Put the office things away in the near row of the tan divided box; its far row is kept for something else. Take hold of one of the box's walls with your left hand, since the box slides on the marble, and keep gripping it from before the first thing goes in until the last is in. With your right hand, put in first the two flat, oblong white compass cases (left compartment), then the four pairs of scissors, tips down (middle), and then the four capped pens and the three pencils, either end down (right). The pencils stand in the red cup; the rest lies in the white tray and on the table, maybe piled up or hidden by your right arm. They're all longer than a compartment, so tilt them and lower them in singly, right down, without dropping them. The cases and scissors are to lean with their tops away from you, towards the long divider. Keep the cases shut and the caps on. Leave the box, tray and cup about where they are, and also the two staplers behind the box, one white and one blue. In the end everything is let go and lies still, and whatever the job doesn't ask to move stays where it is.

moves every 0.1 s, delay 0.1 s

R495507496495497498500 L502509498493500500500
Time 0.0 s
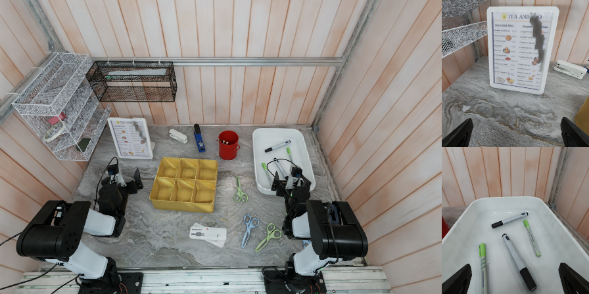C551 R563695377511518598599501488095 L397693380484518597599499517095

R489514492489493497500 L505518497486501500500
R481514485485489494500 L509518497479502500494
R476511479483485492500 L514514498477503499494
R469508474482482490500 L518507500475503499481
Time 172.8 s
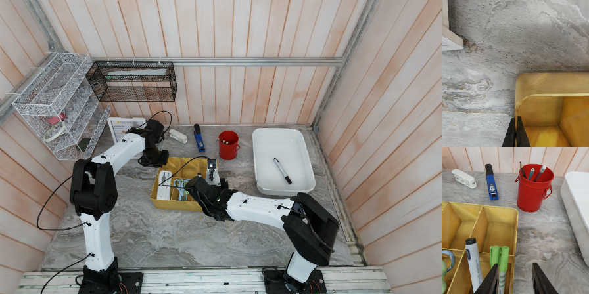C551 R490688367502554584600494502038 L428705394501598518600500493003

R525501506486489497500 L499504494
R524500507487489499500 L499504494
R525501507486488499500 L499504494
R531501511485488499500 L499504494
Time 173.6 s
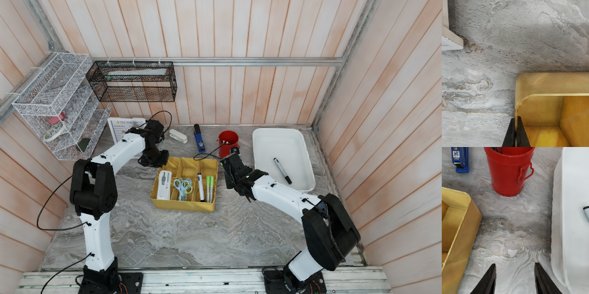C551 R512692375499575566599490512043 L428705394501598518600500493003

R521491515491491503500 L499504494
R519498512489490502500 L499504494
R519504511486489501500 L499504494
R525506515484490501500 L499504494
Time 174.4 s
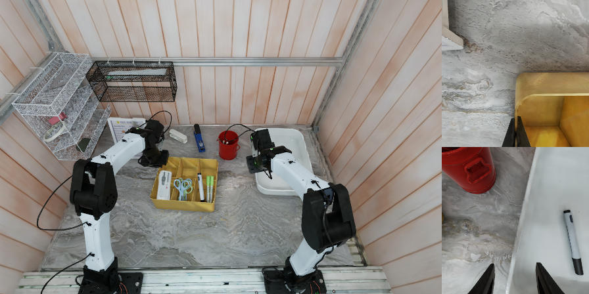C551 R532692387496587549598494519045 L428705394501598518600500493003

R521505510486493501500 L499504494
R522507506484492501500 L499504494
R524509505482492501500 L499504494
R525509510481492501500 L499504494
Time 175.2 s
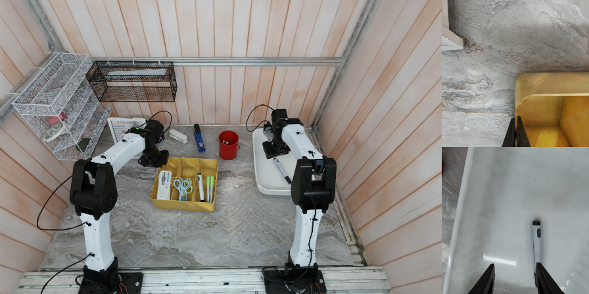C551 R552698402500597523597495525045 L428705394501598518600500493003

R511508496487494502500 L499504494
R509507496488494502500 L499504494
R509507500490495502500 L499504494
R509508498490496502500 L499504494
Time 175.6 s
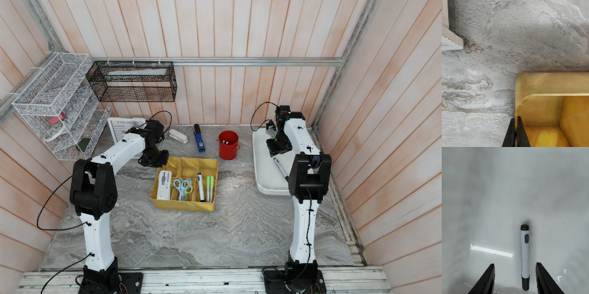C551 R557700406500599515596495529045 L428705394501598518600500493003

R509508495490497502500 L499504494
R509505495491497502500 L499504494
R507505495492497503500 L499504494
R506505494493497502500 L498504494
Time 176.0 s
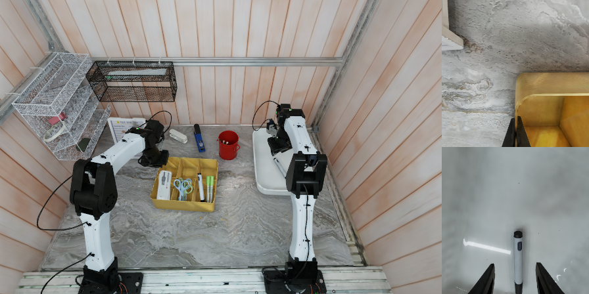C551 R559702409501599511595496531045 L428705394501598518600500493003

R506505494493498502500 L499504494
R506505494493498502500 L499504494
R504504494494498503500 L499504494
R503504491494499503500 L498504494
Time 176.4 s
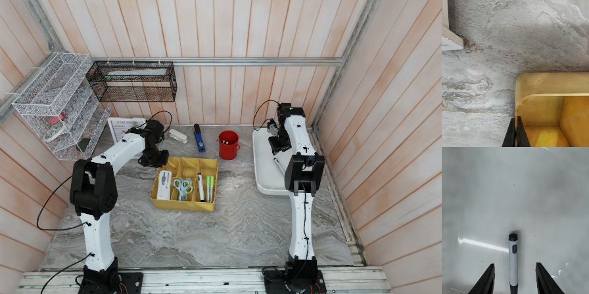C551 R561703411502600509595496532045 L428705394501598518600500493003

R502503489494499503500 L499504494
R501501491496499503500 L499504494
R500501493496499503500 L499504494
R500502493497499503500 L499504494
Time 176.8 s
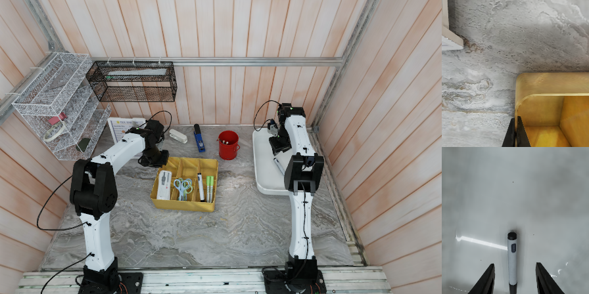C551 R561703410502600507595496532045 L428705394501598518600500493003

R500502493497499503500 L499504494
R501502493497499503500 L499504494
R501500493497499503500 L499504494
R501498494498499503500 L498504494
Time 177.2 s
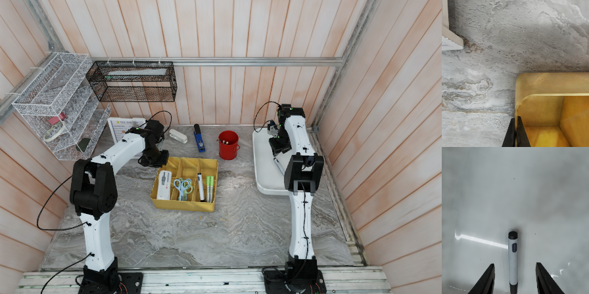C551 R561704409502600505595497532045 L428705394501598518600500493003

R500498494498499503500 L498504494
R500499495498499503500 L499504494
R500499494498499503500 L499504494
R501498494498499503500 L499504494
R501499494498499503500 L499504494
R501498494498499503500 L499504494
R500497494498499503500 L499504494
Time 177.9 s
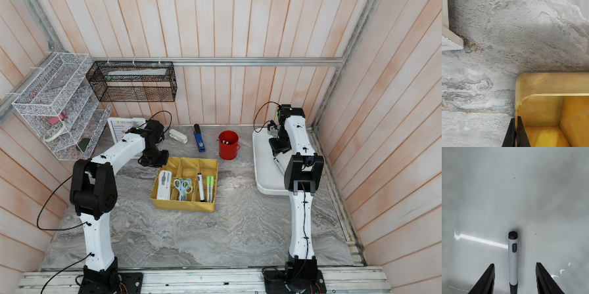C551 R561705409502600505595497532045 L428705394501598518600500493003

R500497495498499503500 L498504494
R500497495498499503500 L499504494
R501497495498499503500 L499504494
R501497496499499503500 L499504494
R501498496498499503500 L499504494
R500498495498499503500 L499504494
R500498495498499503500 L499504494
R500499495498499503500 L498504494
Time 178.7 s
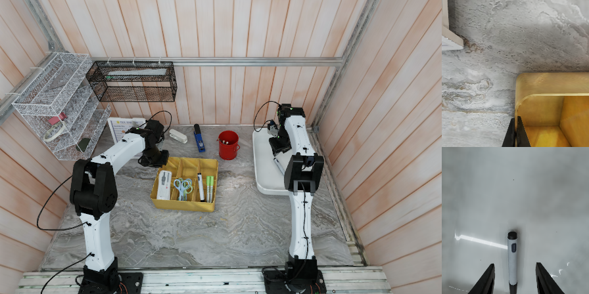C551 R561704410502600506595496532045 L428705394501598518600500493003

R501499495498499503500 L499504494
R498509498502498507500 L499504494
R495518501505497511500 L499504494
R495525496505497512500 L499504494
R495515501508498511500 L498504494
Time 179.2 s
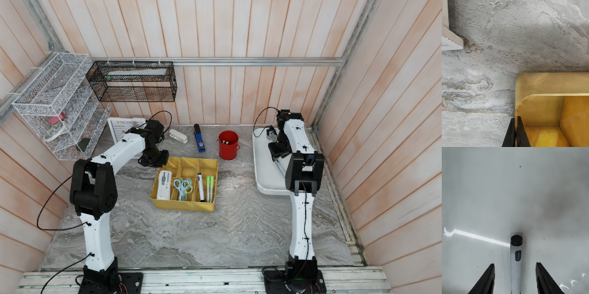C551 R561713406499600501594500533045 L428705394501598518600500493003

R496502507510498509500 L498504494
R495495510509498507500 L499504494
R495500507505498507500 L499504494
R495504503503499506500 L499504494
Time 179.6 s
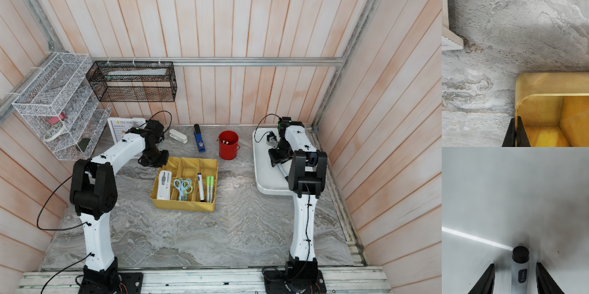C551 R561718405496600504594502533045 L428705394501598518600500493003

R496504501502499506462 L499504494
R496504500501499506462 L499504494
R494503498500499507480 L499504494
R493504495498498507492 L499504494
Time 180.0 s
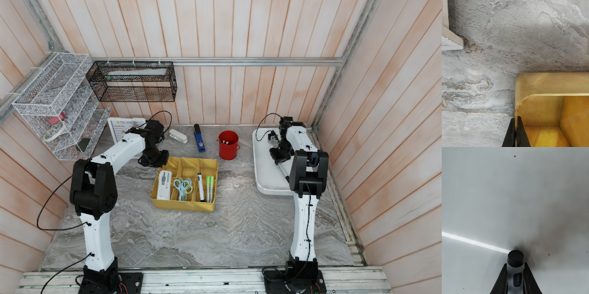C551 R562718407496600507595501533016 L428705394501598518600500493003

R493504495498498507492 L499504494
R493504495498498507492 L499504494
R495493495498499505490 L498504494
R496482494498499503490 L498504494
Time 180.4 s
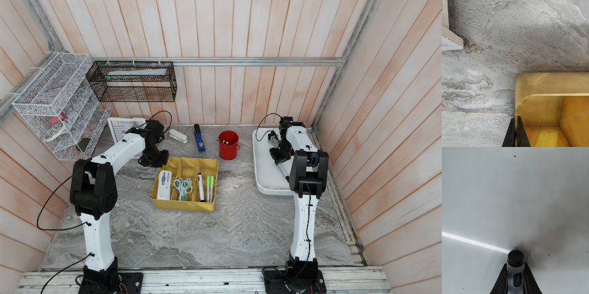C551 R562718407496600507595501533016 L428705394501598518600500493003

R491463497503500505490 L499504494
R485444502509500506490 L499504494
R473428499514501509490 L499504494
R475433499514501509490 L499504494
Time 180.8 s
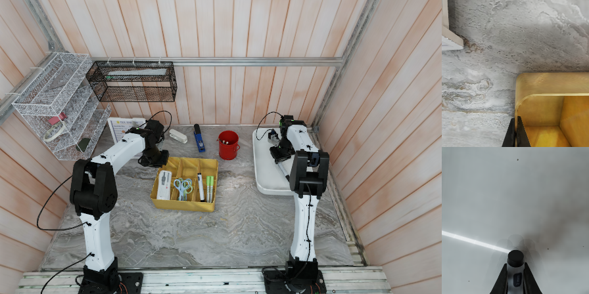C551 R562714407495599509595502533016 L428705394501598518600500493003

R467429495516501511490 L499504494
R459435490516502512490 L499504494
R450439485517503514490 L499504494
R441437483520503515490 L499504494
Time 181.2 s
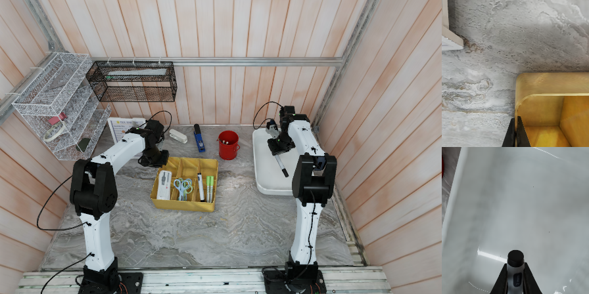C551 R553697404489597522595503532016 L428705394501598518600500493003

R437434485523504516490 L498504494
R444441488523504516490 L499504494
R452449491521505515490 L499504494
R458457493519505514490 L499504494
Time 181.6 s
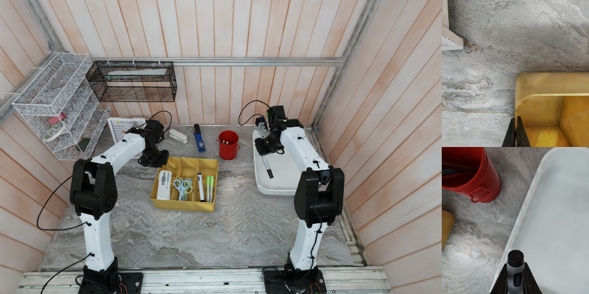C551 R535683397480590538594507532016 L428705394501598518600500493003

R470467497515505511490 L499504494
R470467495515504511490 L498504494
R469464493517505511490 L499504494
R465461489519505512490 L499504494
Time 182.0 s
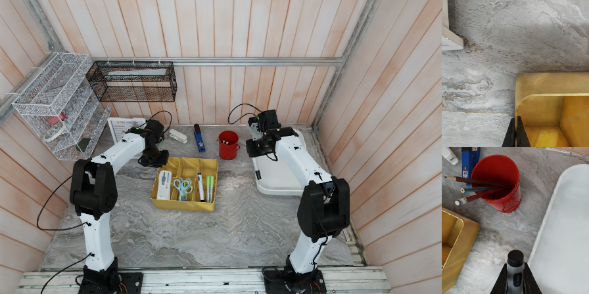C551 R524679393474584548594511531016 L428705394501598518600500493003

R471462493517504510490 L499504494
R471461495518505511490 L498504494
R471463495518506511490 L499504494
R466466488519505512490 L499504494
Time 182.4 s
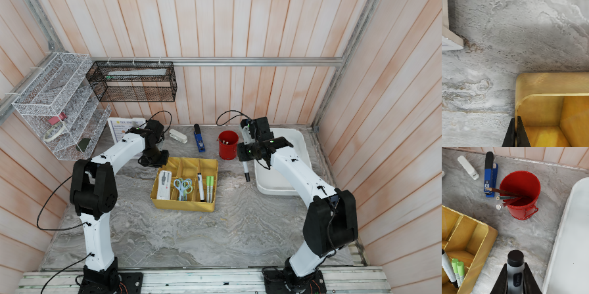C551 R514674388470576558594514531016 L428705394501598518600500493003

R472467492516504511490 L499504494
R473464494518505512490 L499504494
R471463495519506513490 L499504494
R464465489520506513490 L499504494
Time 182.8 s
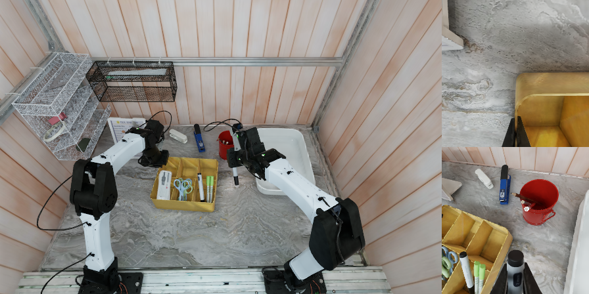C551 R504671383467568566594516531016 L428705394501598518600500493003

R471466492517504512490 L498504494
R473466494517505513490 L498504494
R473468494517505513490 L499504494
R469471490517504513490 L499504494
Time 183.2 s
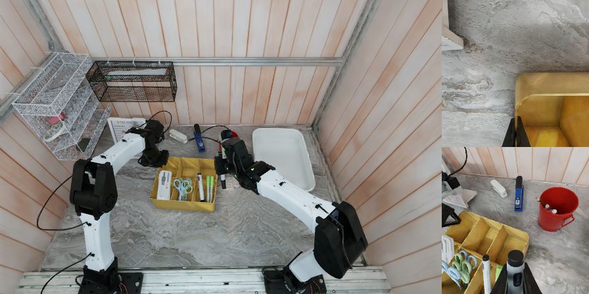C551 R493670378464558573593517533016 L428705394501598518600500493003

R471471490515502512490 L499504494
R477471494514503512490 L499504494
R482473498512504511490 L499504494
R481477496511503510490 L499504494
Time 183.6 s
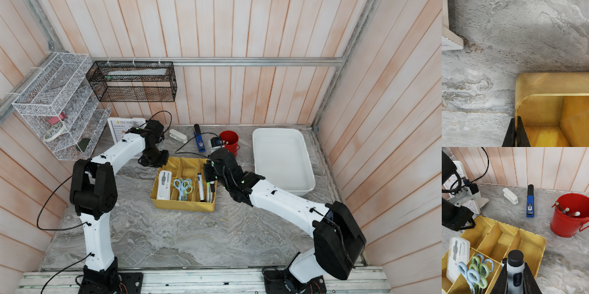C551 R483669374460549578592518536016 L428705394501598518600500493003

R482481496509502509490 L499504494
R485485498508502508490 L499504494
R491488501506502507490 L498504494
R492489501505502506490 L498504494
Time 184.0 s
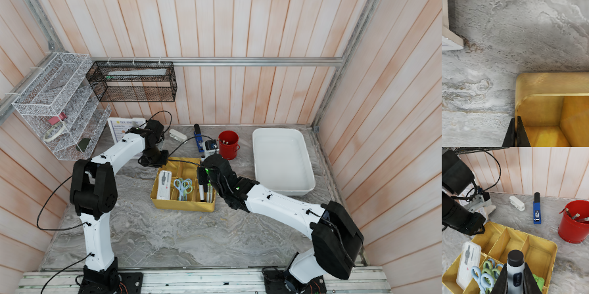C551 R478667371458542580591519537016 L428705394501598518600500493003

R492488500505502506490 L499504494
R490489499505502507490 L499504494
R489490498505501506490 L499504494
R490491499505501506490 L499504494
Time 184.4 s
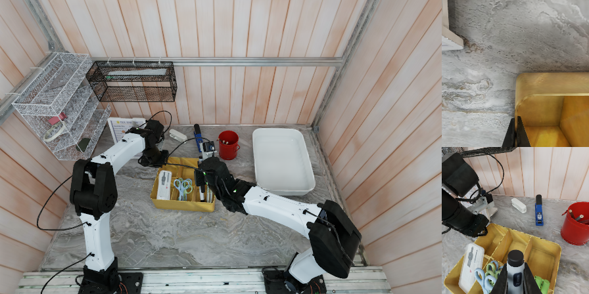C551 R476667370458540582591520537016 L428705394501598518600500493003

R492490500505501506490 L499504494
R495489501504501506490 L499504494
R497488502503501505490 L499504494
R497488502503501505490 L499504494
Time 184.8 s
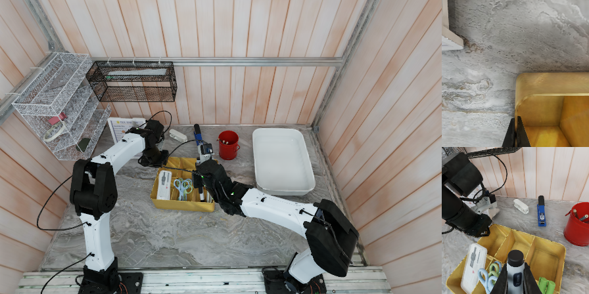C551 R474667370457538582590520538016 L428705394501598518600500493003

R497489502503501505490 L499504494
R497488502503501505490 L498504494
R497489502503501505490 L499504494
R497490502502501504490 L499504494
R497490502502501504490 L499504494
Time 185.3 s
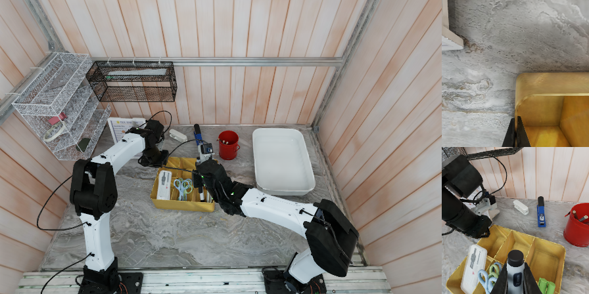C551 R474667370458537583591520537016 L428705394501598518600500493003

R497490501502501504490 L499504494
R497489501502501505490 L499504494
R497489501502501505490 L499504494
R497489501502501505490 L499504494
R497489501503500504490 L499504494
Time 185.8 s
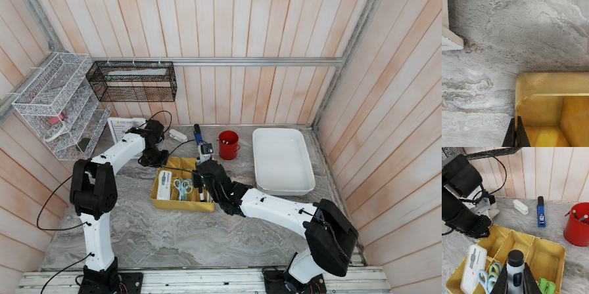C551 R474667370458537583591520537016 L428705394501598518600500493003

R497489501503500504490 L498504494
R497489501502500504490 L499504494
R497489501502500504490 L499504494
R497489501502500504490 L499504494
R497489501502500504490 L499504494
R497489501503500504490 L499504494
R497489501503500504490 L499504494
R498489501502500504490 L499504494
R498490501502500504490 L498504494
R498490501502500504490 L498504494
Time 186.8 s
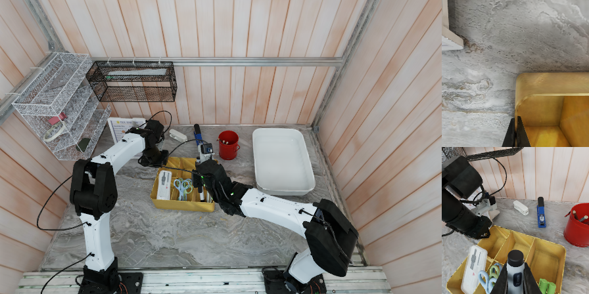C551 R474667370458537583591521537016 L428705394501598518600500493003

R498490501502500504490 L499504494
R498490501502500504490 L499504494
R496496501503501506490 L499504494
R494501501505501507490 L499504494
R493514499504501507490 L499504494
R493524498504501507490 L499504494
R493526498504501507490 L498504494
